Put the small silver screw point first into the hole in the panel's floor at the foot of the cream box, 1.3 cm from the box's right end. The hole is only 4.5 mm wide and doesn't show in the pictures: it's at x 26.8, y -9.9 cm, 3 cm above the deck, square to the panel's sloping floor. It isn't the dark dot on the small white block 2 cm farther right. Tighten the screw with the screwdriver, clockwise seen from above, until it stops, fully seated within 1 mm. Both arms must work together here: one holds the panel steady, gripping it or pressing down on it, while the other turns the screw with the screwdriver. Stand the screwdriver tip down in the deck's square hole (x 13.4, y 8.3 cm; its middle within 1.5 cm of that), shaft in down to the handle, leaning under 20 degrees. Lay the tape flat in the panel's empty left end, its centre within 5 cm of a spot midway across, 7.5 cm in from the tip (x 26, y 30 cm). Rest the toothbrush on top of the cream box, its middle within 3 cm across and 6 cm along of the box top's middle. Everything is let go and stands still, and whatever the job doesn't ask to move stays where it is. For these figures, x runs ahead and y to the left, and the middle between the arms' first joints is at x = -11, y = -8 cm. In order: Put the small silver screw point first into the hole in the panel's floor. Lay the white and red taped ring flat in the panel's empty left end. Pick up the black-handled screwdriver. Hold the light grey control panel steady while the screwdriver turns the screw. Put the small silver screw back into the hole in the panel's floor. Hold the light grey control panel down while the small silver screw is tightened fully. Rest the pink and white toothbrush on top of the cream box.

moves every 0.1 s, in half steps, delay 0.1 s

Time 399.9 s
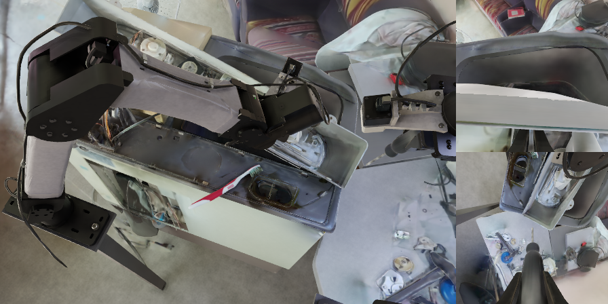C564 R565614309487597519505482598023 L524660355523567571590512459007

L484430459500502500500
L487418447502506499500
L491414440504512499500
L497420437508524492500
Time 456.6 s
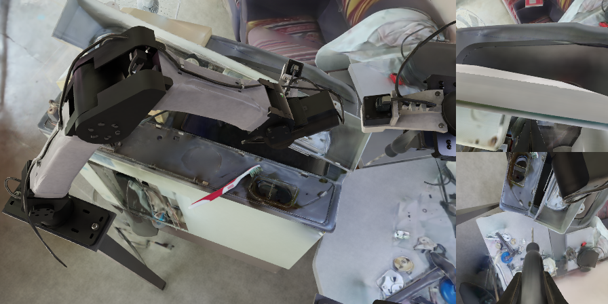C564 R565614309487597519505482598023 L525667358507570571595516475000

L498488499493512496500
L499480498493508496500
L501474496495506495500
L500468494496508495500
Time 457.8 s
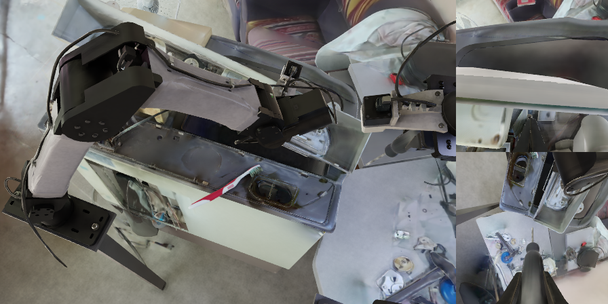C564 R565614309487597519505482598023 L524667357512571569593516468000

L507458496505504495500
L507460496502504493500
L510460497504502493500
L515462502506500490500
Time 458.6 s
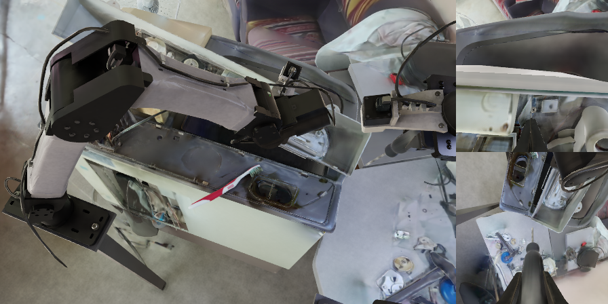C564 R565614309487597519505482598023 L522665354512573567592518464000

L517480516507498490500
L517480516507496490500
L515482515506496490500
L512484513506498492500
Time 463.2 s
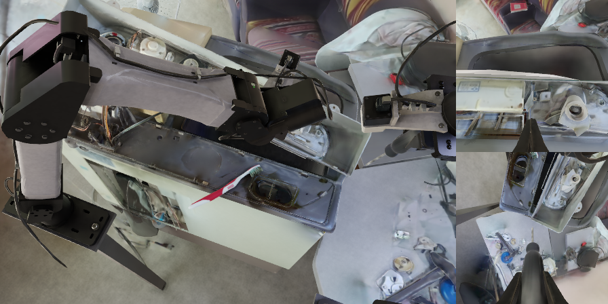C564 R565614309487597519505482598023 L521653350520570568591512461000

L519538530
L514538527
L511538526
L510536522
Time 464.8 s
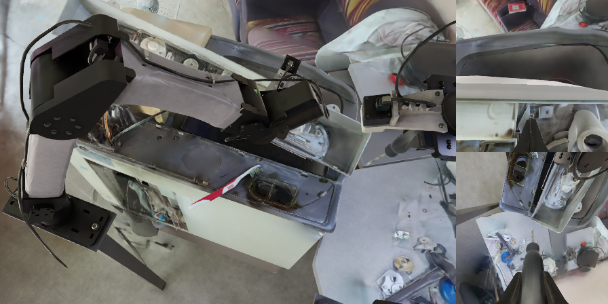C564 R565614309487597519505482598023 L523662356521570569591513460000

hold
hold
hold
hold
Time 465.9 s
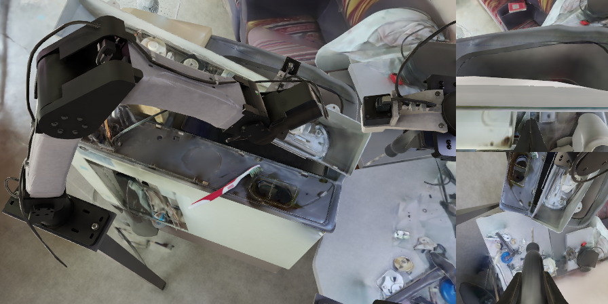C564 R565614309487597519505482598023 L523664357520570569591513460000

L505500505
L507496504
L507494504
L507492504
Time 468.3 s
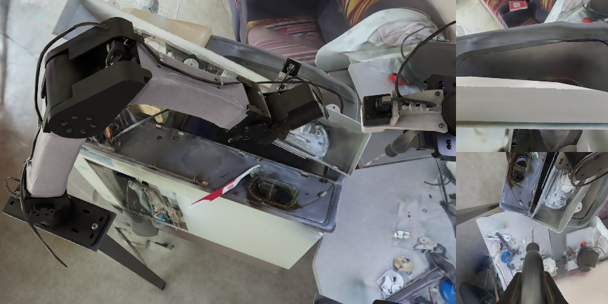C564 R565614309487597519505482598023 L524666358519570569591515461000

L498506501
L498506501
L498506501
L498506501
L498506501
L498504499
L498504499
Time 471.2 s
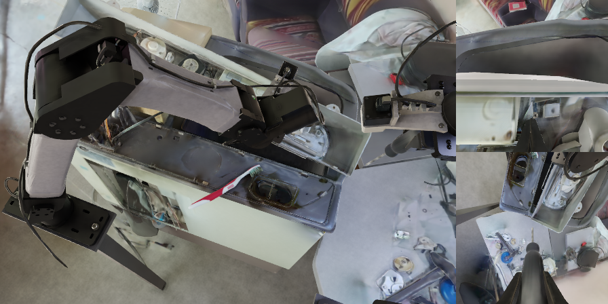C564 R565614309487597519505482598023 L522665356520570569590515459000

L509450487505504488500
L509450487505504488500
L509450487505504488500
L509454487505502488500
L509464493504502491500
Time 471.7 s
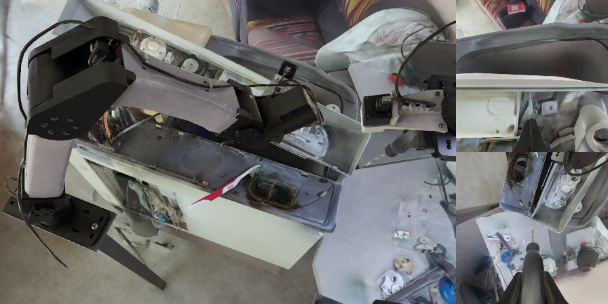C564 R565614309487597519505482598023 L522662355522569569590513458000

L504482499
hold
L499504502
L499504502
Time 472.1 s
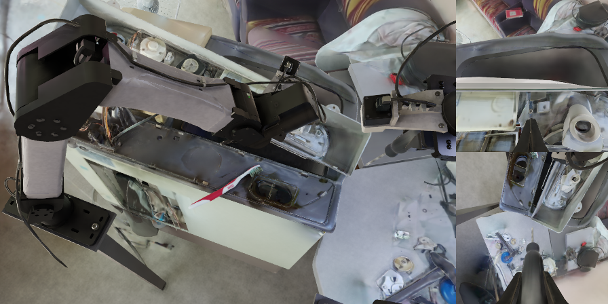C564 R565614309487597519505482598023 L523659354525567570590511458000

L501502502
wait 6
L498488494499500498500
L496474487501502496500
L491446476503504489500
L488422464503508482500
L483404461503510481500
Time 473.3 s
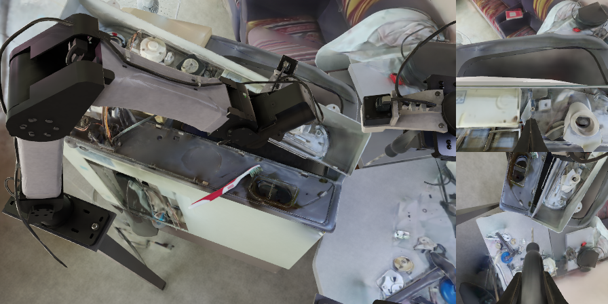C564 R565614309487597519505482598023 L522657353525567570590511457000

L478402465501510481500
L476426474499510488500
R484498517501508502490 L457448487492510500500
R466496534499514504490 L441466496485512513500
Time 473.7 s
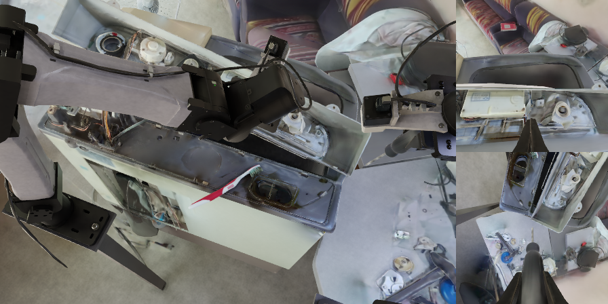C564 R565614309487597518505482598023 L519639349537560571589499455000

R455494548500520506490 L428476504478514519500
R454494559502526506490 L418476511477512521500
R457492560504530505490 L414480512474514524500
R457490562504532505490 L417484507474516524500
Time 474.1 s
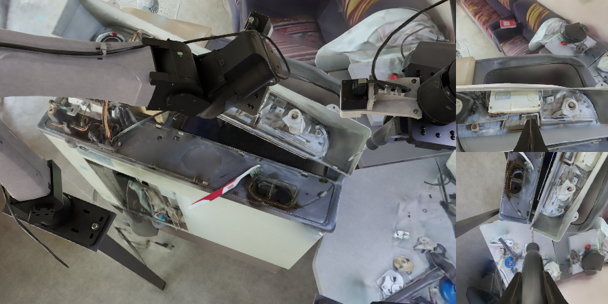C564 R558614313485598516511485598023 L509631352536565567588500452000

R457488568505532503490 L418488511473518522500
R456490573505534503490 L421486514472518518500
R459492568505532503490 L431486513475518515500
R459494570505532503490 L436498516478520510500
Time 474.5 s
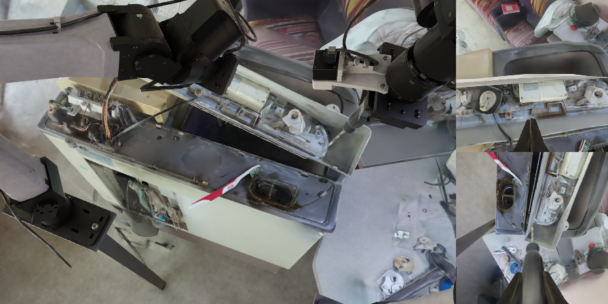C564 R549613321484597517523487597023 L495630358530574560587504451000

R458494572505530503490 L443510518481520505500
R463496567507526502490 L452514515482518503500
R462502563506522500490 L452534515482518503500
R464506562506518500490 L457544518482520501500
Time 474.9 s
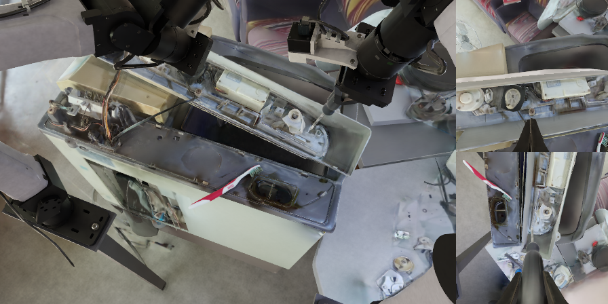C564 R542613329484597518533488594023 L484630364529579555586504449000

R469504559508514500490 L465540516485518498500
R466508564508512498490 L485536521490518494500
R463512567508510498490 L505536524493518491500
R458516572508506498490 L518544526495516491500
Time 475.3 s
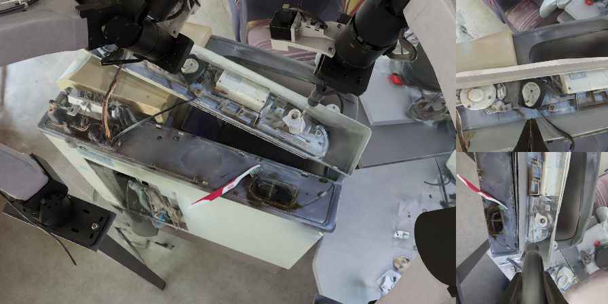C564 R538615334485597518538489592023 L476637368526583549585505447000

R457524570506506498490 L524554526495514491500
R466528564505506496490 L527548515494512493500
R475528559505506496490 L525530508494510493500
R486520546505504496490 L522512504495508491500
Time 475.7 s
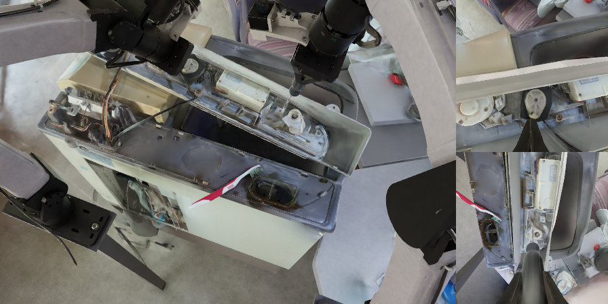C564 R530619342485597517539490592023 L476643372529583548583504444000

R491520542507504496490 L519508501495508491500
R494520537507504496490 L516512498494506493500
R494520537506502498490 L513514496493506496500
R495520533505502496490 L511514495493506496500
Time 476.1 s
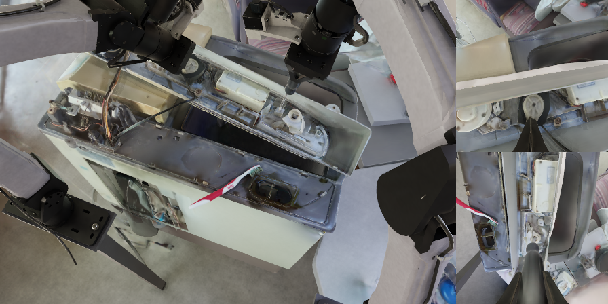C564 R529621345486598517539490591023 L477642373531582549582503443000

R494522531 L507512496495504497500
R494518531506502498490 L504504499
R494520531
R494526531
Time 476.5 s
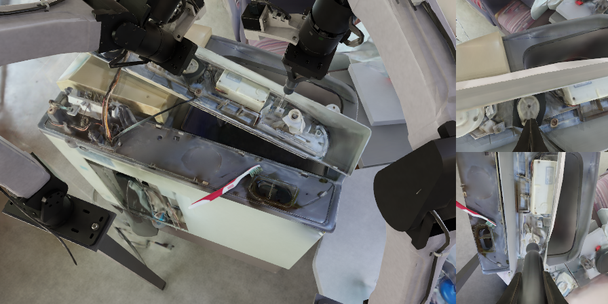C564 R529623347486598516539490591023 L478644373534582546581500441000

R496528530501502498490
R497526526
R498522521
R497512519
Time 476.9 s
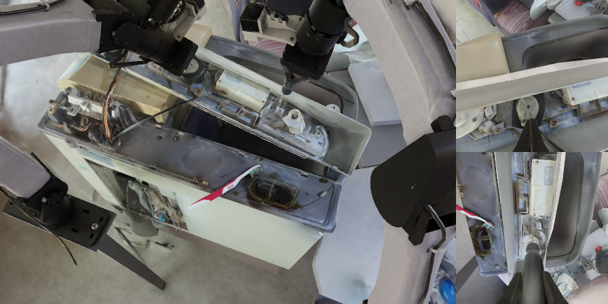C564 R529626348486598515539491592023 L479644373534582546581500441000

R497508519
R497508519
R499506519
R498504515
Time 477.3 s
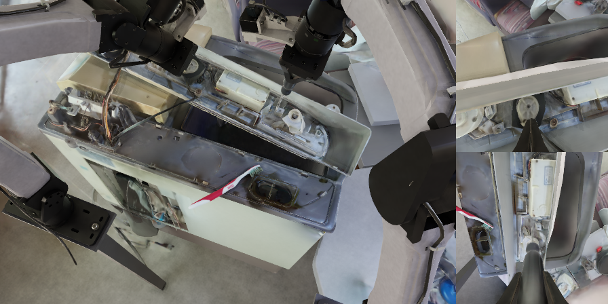C564 R529627349486598515539491591023 L479644373534582545581500441000

R499498511
R499496504
R499496502
hold
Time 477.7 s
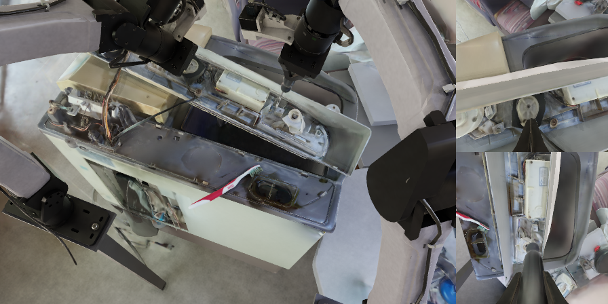C564 R529627351487598517540489591023 L479644373534582545581500441000

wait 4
L500508506497498503500
L500514515495498504500
R498502501 L500518523495496504500
R495504505 L504510528497496503500
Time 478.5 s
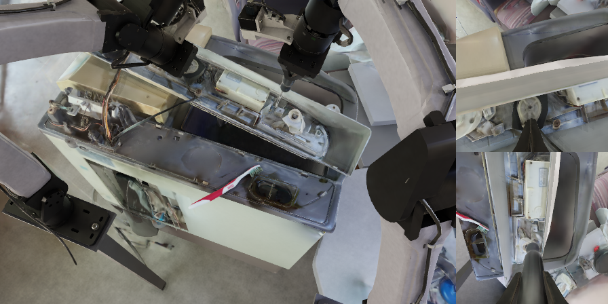C564 R528627351487598517540489591023 L478648373531584543581500442000

R492506508 L508500523500498500500
R491510511 L511498518500498500500
R495512505 L507496510
R495514504 L505502509499500502500
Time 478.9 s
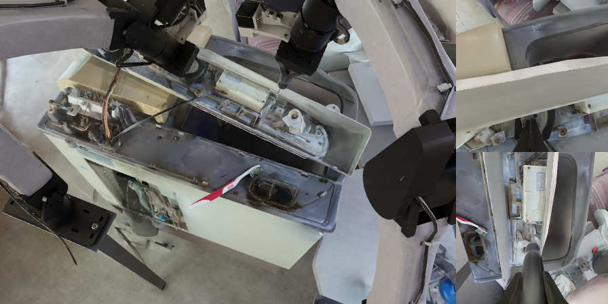C564 R527627352487597518540488591023 L478650375530585542582500443000

R497512505 L504508505497500503500
R495510505 L501510504495500505500
R496510507 L499516502493500506500
R494512508 L498522499492500508500
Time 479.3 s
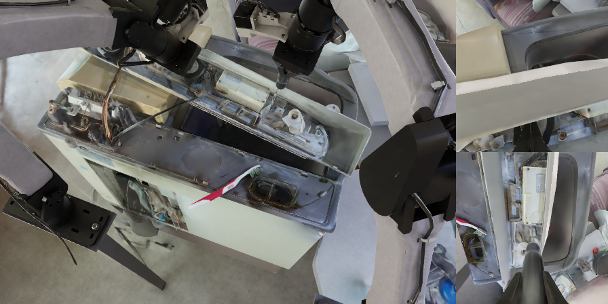C564 R526628353487597518540489591023 L479650376530585543582500442000

R495510505 L495522497492498508500
R499510502 L492522494492498508500
R500508500 L490522494492498508500
R502506499 L492522494492498508500
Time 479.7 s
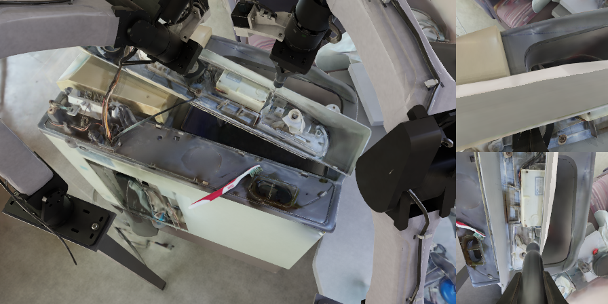C564 R526629354487597518540488591023 L479651377531585542582499442000

R502506499 L490522494492498508500
R501506498 L490522494492498508500
R501506498 L490522494492498508500
R501504498 L490522494492498508500
R501504498 L490522494492498508500
L490522494492498508500
L492522494492498508500
L492522494492498508500
L490522494492498508500
L490522494492498508500
R501508496 L490522494492498508500
R502514493 L492522494492498508500
R502516493 L490522494492498508500
R502512493 L490522494492498508500
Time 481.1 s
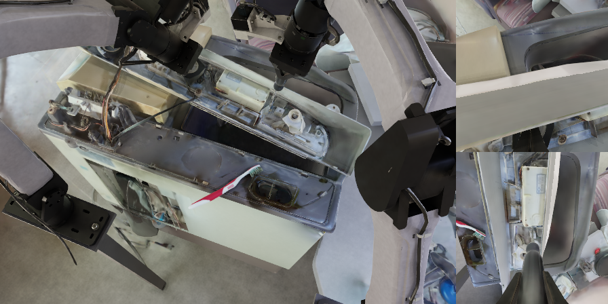C564 R526631354487598516540490591023 L479651377531585542582499442000

R502510493 L492522492492498508500
R502512493 L492522494492498508500
R503512489 L490522494492498508500
R504512486 L490522494492498508500
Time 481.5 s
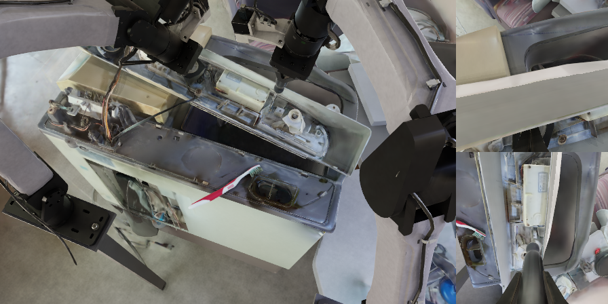C564 R526632353487598517540489591023 L479651377531585542582499442000

R504512486 L490522494492498508500
R503512489 L492522494492498508500
R503510489 L492522494492498508500
R503510489 L490522494492498508500
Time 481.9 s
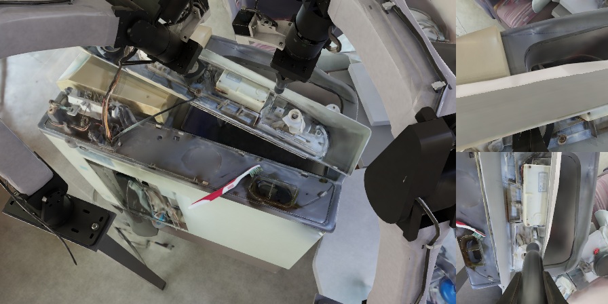C564 R526632352487597519540488591023 L479651377531585542582499442000

R503510489 L490522494492498508500
R504510491 L490522494492498508500
R504510491 L490522494492498508500
R502510491 L492522494492498508500
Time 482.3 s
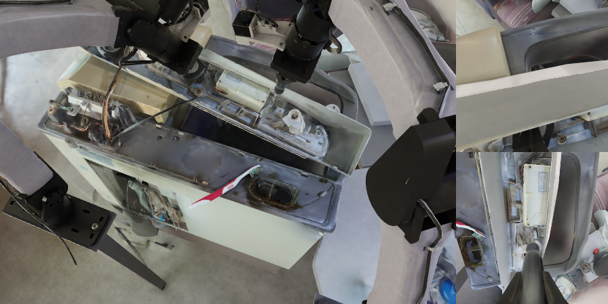C564 R526632352487597519540488591023 L479651377531585542582499442000

R502510493 L490522494492498508500
R503508495 L490522494492498508500
R501508496 L492522494492498508500
R501508496 L492522494492498508500
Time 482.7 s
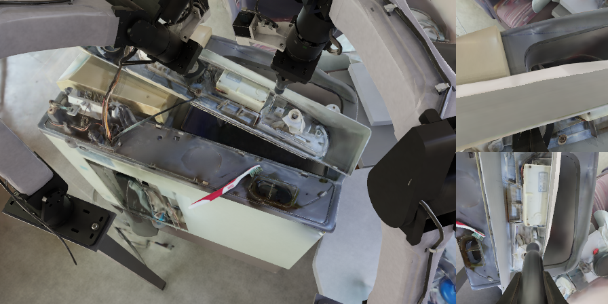C564 R526632352487597520540487591023 L479651377531585542582499442000

R501508496 L490522494492498508500
R501508496 L490522494492498508500
R501508496 L492522494492498508500
R501508498 L492522494492498508500
R501508496 L490522494492498508500
R501508496 L490522494492498508500
R501508498 L492522494492498508500
R503508495499490496490 L490522494492498508500
R504508493500482494490 L490522494492498508500
R504510491500474494490 L490522494492498508500
R504510491500468492490 L492522494492498508500
R504508493498482494490 L492522494492498508500
R505508495495500497490 L490522494492498508500
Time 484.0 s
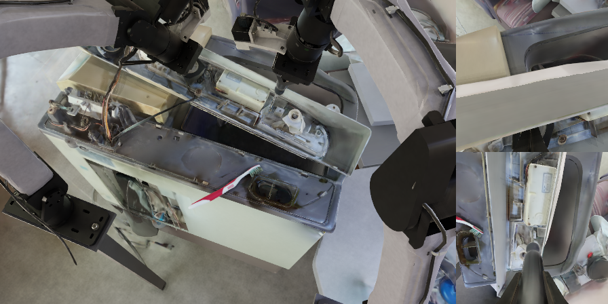C564 R526632352486597520532485593023 L479651377531585542582499442000

R505508495494514500490 L490522494492498508500
R505508496492522502490 L492522494492498508500
R505508496491528505490 L490522494492498508500
R505508496491530505490 L490522494492498508500
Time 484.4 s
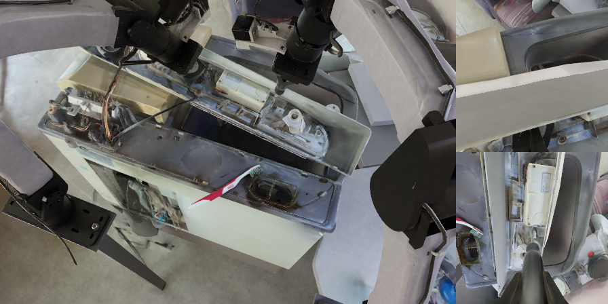C564 R526632352487597521536486592023 L479651377531585542582499442000

R505508495492514502490 L492522494492498508500
R505508495495498497490 L490522493492498508500
R505508495495492497490 L490522494492498508500
R505508495495492497490 L490522494492498508500
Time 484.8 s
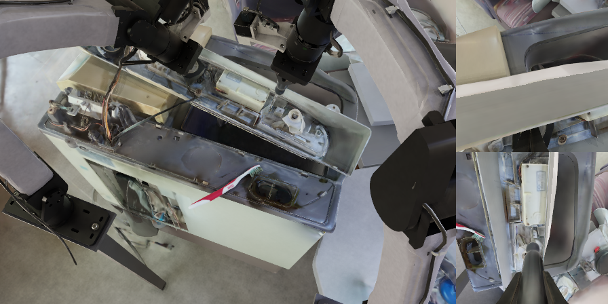C564 R526632352487597521543487589023 L479651377531585542582499442000

R505508495495494497490 L490522494492498508500
R505508495495494497490 L492522494492498508500
R505508495495496497490 L492522494492498508500
R503508495495496497490 L490522494492498508500
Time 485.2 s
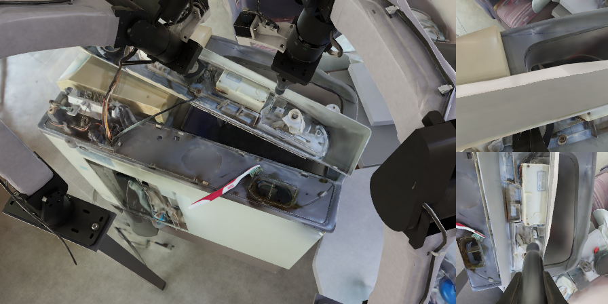C564 R526632352487597521542487590023 L479651377531585542582499442000

R503508495496496499490 L490522494492498508500
R503508495 L490522494492498508500
R503508495 L490522494492498508500
R500508494 L492522494492498508500
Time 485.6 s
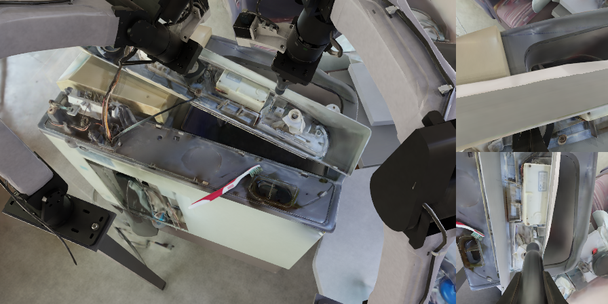C564 R526632352487597521540486591023 L479651377531585542582499442000

R500506494 L490522494492498508500
R500506494 L490522494492498508500
R500506494 L490522494492498508500
R500504494 L490522494492498508500
R500500494 L490522493492498508500
R500498492 L492522494492498508500
R500494492498500501490 L492522494492498508500
R502492491 L492522494492498508500
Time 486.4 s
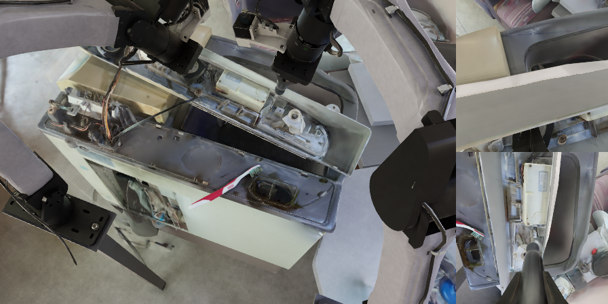C564 R526632352487597520539486591023 L479651377531585542582499442000

R501490489 L490522493492498508500
R501490489 L490522494492498508500
R501490489 L492522494492498508500
R501492489 L492522492492498508500
R501490489 L490522494492498508500
R501492489 L490522494492498508500
R501492489 L490522494492498508500
R501492489 L490522494492498508500
R501492489 L490522494492498508500
R502492491 L492522494492498508500
R502492491 L492522494492498508500
R502492491 L492522494492498508500
R500494492 L490522494492498508500
R499494496 L490522494492498508500
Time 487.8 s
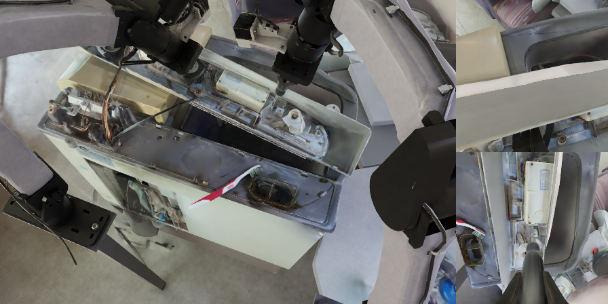C564 R527632351487597520539487591023 L479651377531585542582499442000

R499494496 L490522494492498508500
R499494496 L492522494492498508500
R499494496 L492522494492498508500
R499494496 L490522494492498508500
R499494496 L490522494492498508500
R499494496 L490522493492498508500
R499494496 L490522494492498508500
R501494496 L490522494492498508500
R501494496 L492522494492498508500
R499498498 L492522494492498508500
R499504498498500501490 L490522494492498508500
R499508498 L490522494492498508500
R499512498496500499490 L492522494492498508500
R498514501 L490522494492498508500
R498516501 L492522494492498508500
R500516500497492497490 L492522494492498508500
R500518500497486497490 L492522494492498508500
R500518500495494497490 L490522494492498508500
R500518500494506500490 L490522494492498508500
R500518500494508500490 L490522494492498508500
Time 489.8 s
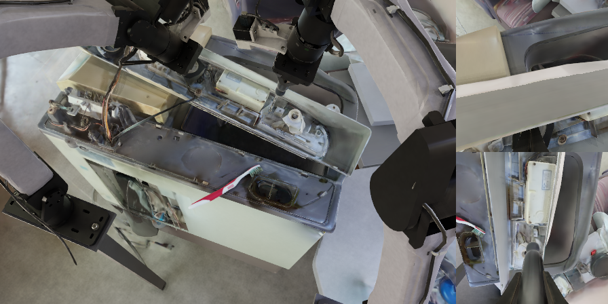C564 R527632351487597519537487592023 L479651377531585542582499442000

R500518500494506500490 L490522494492498508500
R500518500494506500490 L490522494492498508500
R500518500494504500490 L490522494492498508500
R500518500494504500490 L490522494492498508500
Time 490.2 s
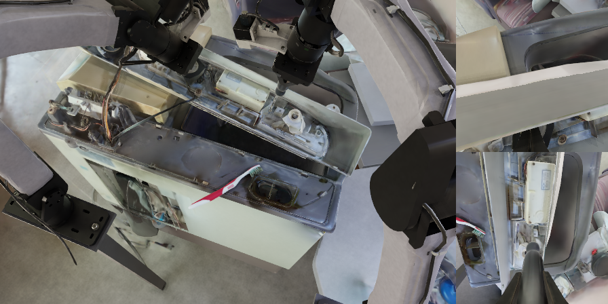C564 R527632351487597519538487592023 L479651377531585542582499442000

R500518500494504500490 L490522494492498508500
R500518500496504499490 L492522492492498508500
R498518501 L490522494492498508500
R500516500 L490522494492498508500
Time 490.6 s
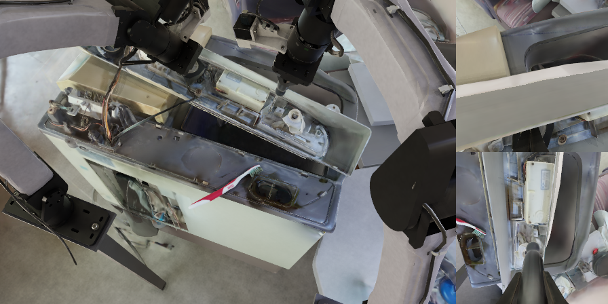C564 R527632351487597519539487591023 L479651377531585542582499442000

R500516500 L490522494492498508500
R501516502 L492522494492498508500
R500516500 L492522494492498508500
R500516500 L490522494492498508500
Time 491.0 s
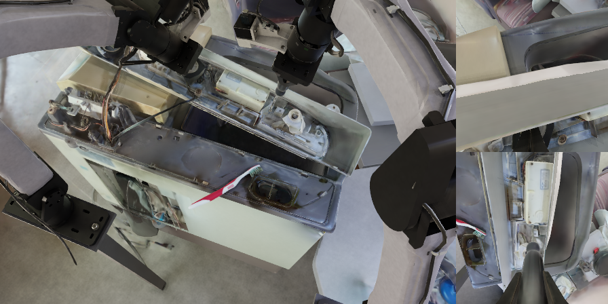C564 R527632351487597519540487591023 L479651377531585542582499442000

R500516500 L490522494492498508500
R501514502 L490522494492498508500
R502514499 L490522493492498508500
R502514499 L490522494492498508500
R500514500 L490522493492498508500
R500514500 L490522494492498508500
R500514500 L490522494492498508500
R502512499 L490522494492498508500
R502514499 L492522494492498508500
R500514500 L490522494492498508500
R500514500 L490522494492498508500
R500516500495500497490 L490522494492498508500
R499520498493500498490 L492522494492498508500
R499520498495486495490 L490522494492498508500
R499520496498472492490 L490522494492498508500
R499518496499460490490 L490522494492498508500
R498518494499452488490 L490522494492498508500
R498518494501448487490 L490522493492498508500
R498518494501446487490 L490522494492498508500
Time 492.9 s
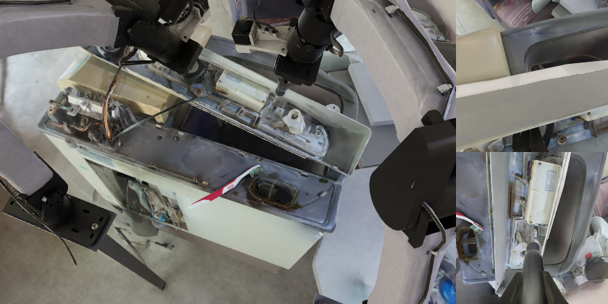C564 R527632351487597519527485595023 L479651377531585542582499442000

R498520494501444487490 L492522494492498508500
R498518494501444487490 L492520494492498508500
R498520494499456488490 L490520494492498508500
R498520494497470490490 L492520492494498508500
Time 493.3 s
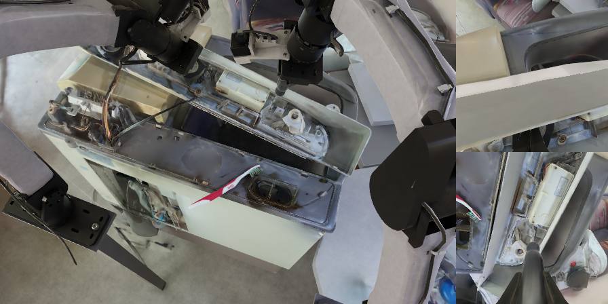C564 R527632351487597519506482598023 L479651377530585542582499442000

R499520496498480492490 L492520494494498508500
R499520496496486493490 L490520494494498508500
R499520496496488495490 L490520494494498508500
R499520496496488495490 L490520494494498508500
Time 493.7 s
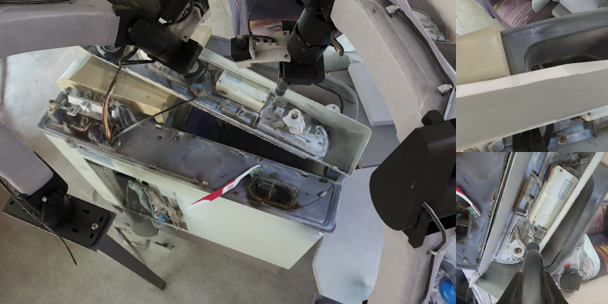C564 R527632351487597518499481598023 L479651377530585542582499442000

R499520496496490495490 L492522494494498508500
R499520496496490495490 L492522494494498508500
R499520496496490495490 L490520494494498508500
R499520496496490495490 L490520494494498508500
R499520496496490495490 L492520494494498508500
R499520496496492495490 L490520494494498508500
R499520496496492495490 L490520494494498508500
R499520498495496495490 L490520494494498508500
R498522499493500496490 L490522494494498508500
R498522499491514498490 L492520494494498508500
R498522501490528503490 L492520494494498508500
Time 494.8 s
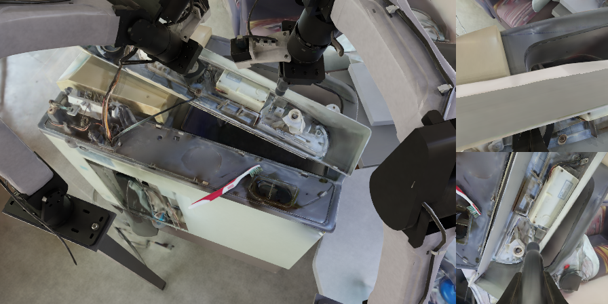C564 R527632351487597518499481598023 L479651377530585542582499442000

R498522501490538503490 L492520494494498508500
R498520501489544505490 L490520494494498508500
R498520501489548505490 L490520494494498508500
R498520501490550507490 L492520494494498508500
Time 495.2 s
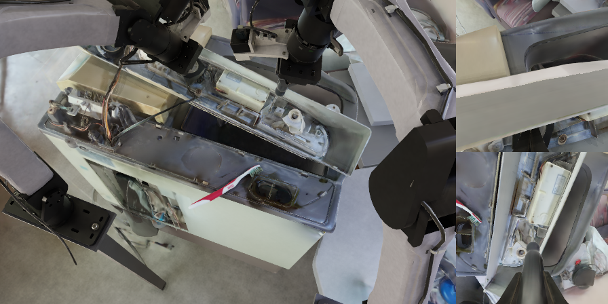C564 R527632351487597518517484597023 L479651377530585542582499442000

R500520500490552507490 L490520494494498508500
R500518500490552507490 L490522493494498508500
R500518500490552507490 L490520494494498508500
R499518498490552507490 L490522494494498508500
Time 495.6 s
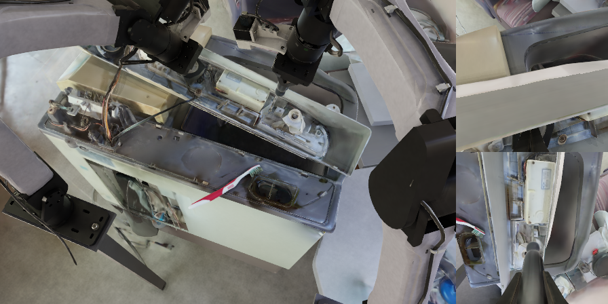C564 R527632351487597519541488590023 L479651377530585542582499442000

R499518498491538505490 L492520494494498508500
R499518498492524502490 L492520494494498508500
R499518498494512502490 L490520494494498508500
R499518496494506500490 L490520493494498508500
